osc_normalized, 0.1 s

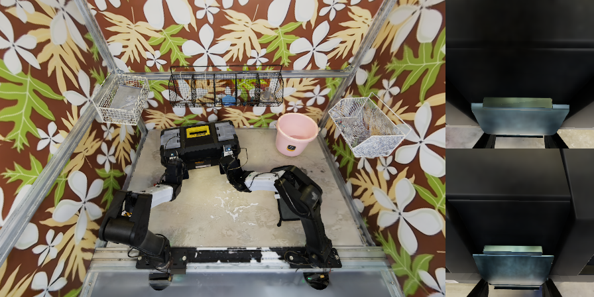R 440 38 95, 88 18 -44, 20 -98 0, 43. L 396 285 88, 81 15 -56, 19 -98 0, 43. Camera -110 45 874, 62 1 -78, 0 -100 -2

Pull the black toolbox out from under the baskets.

[-0.052, -0.044, 0.000, -0.003, -0.001, -0.013, 1.00, -0.036, -0.041, -0.001, 0.000, 0.000, -0.013, 1.00]
